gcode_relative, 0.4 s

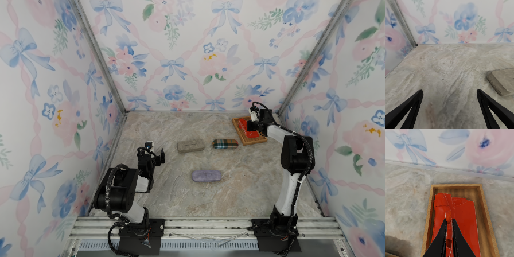R 575 -291 69, 72 16 -68, 20 -98 -2, 9. L 367 298 71, 95 3 -31, 2 -100 -2, 93. Camera -126 88 875, 63 -1 -77, 0 -100 2

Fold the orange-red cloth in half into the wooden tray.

T1 G91 G1 X4.1 Y-21.1 Z-0.5 A0.2 B0.1 C0.4 S5.1
